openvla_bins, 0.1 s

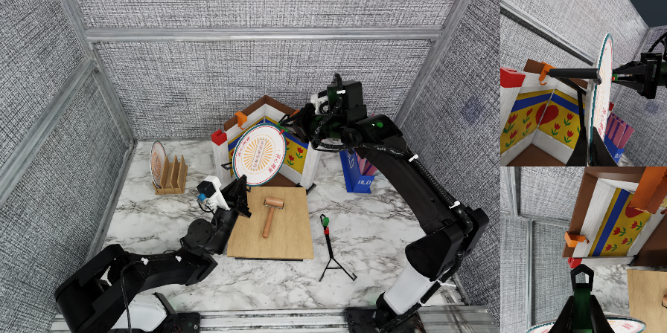R 99 -111 742, -70 -12 71, 52 59 62, 16. L -21 35 726, 38 -87 32, 75 9 -65, 5. Camera 873, 0 -65 -76

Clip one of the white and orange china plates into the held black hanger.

130 124 129 132 131 127 0 128 128 128 128 128 128 0
